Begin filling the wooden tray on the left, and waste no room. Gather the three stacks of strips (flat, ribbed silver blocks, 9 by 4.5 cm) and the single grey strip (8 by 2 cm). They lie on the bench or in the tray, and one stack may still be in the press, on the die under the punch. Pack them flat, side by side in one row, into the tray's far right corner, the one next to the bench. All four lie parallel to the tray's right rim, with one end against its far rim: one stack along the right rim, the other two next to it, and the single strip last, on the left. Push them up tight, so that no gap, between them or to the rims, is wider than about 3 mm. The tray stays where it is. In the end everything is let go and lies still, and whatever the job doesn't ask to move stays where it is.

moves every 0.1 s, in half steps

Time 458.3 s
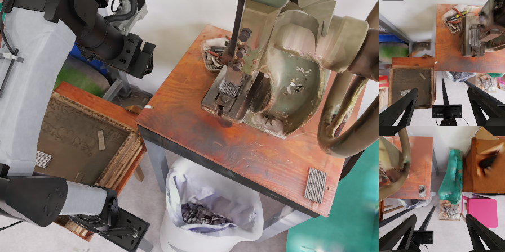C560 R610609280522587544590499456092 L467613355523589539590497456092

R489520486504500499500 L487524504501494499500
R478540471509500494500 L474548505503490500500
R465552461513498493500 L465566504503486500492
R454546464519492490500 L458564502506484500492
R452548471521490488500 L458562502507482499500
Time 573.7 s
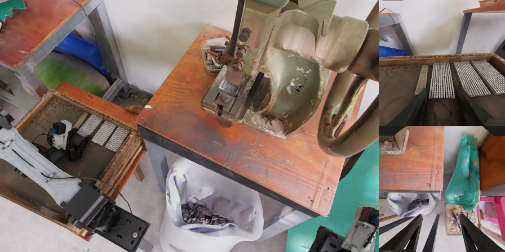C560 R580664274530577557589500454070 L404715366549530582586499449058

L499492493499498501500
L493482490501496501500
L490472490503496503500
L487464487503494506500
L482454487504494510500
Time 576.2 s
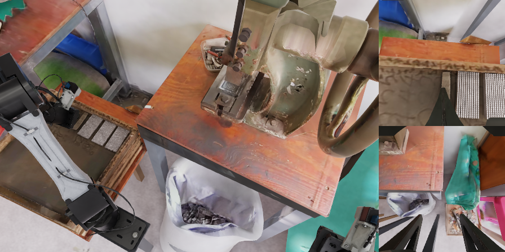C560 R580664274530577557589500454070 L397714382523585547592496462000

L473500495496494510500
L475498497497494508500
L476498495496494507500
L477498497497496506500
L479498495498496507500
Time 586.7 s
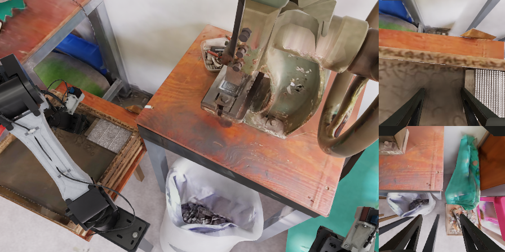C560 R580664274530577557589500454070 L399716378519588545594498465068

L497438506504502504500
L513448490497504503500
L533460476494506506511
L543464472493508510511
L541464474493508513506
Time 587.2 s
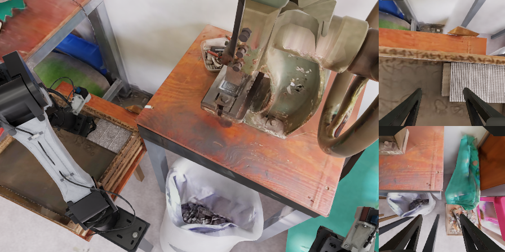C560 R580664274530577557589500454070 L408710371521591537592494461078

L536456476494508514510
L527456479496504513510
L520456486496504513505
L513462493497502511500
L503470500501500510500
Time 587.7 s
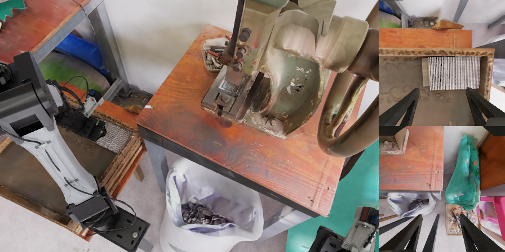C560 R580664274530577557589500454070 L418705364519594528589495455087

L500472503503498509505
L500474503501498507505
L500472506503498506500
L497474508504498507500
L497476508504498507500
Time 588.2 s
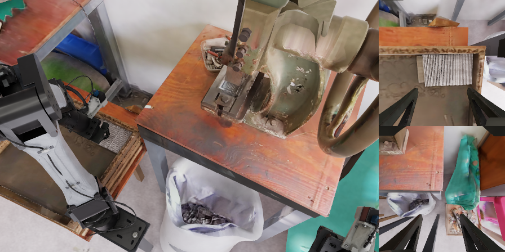C560 R580664274530577557589500454070 L421703361518595525589496454091

L497476508503498506500
L497476508503498506500
L494478511504498504500
L490480513506498506500
L487482515507496504500
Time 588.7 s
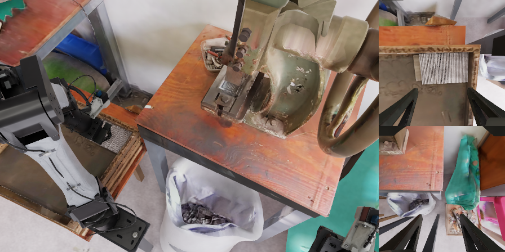C560 R580664274530577557589500454070 L423702360517596523588496453092

L487484515507496504500
L487484518507498504500
L486482520507498504500
L486482520507498504500
L486482520508498503500
L487482521508498503500
L487482521508498503500
L486482520508498503500
L487482521508498503500
L487482521508498503500
L486482520508498503500
L486482520508498503500
L486482520508498503500
L487482521508498503500
L487482521508498503500
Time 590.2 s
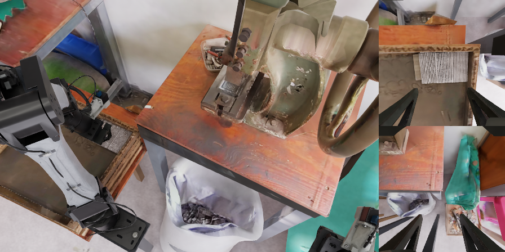C560 R580664274530577557589500454070 L423701359517596523589496454092

L486484520506498503500
L487486518506498503500
L486486520506498503500
L486486520507498504500
L487486521507498504500
L487486518506498503500
L487486518506498503500
L487486518506498503500
L487486518506498503500
L487486518506498503500
L486486520506498503500
L487486518506498503500
L491490514
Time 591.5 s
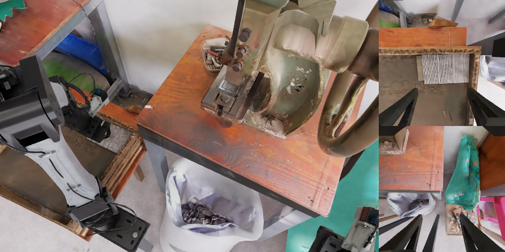C560 R580664274530577557589500454070 L422700361516596525589497454092

L494494508
L494496508
L494496508
L494496508
L493496507
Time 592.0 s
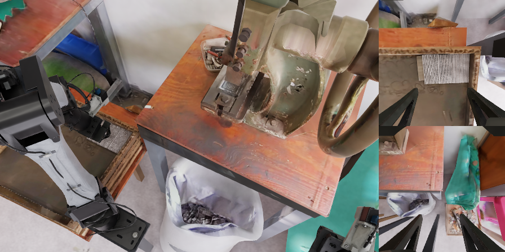C560 R580664274530577557589500454070 L422700361516596525589497454092

done
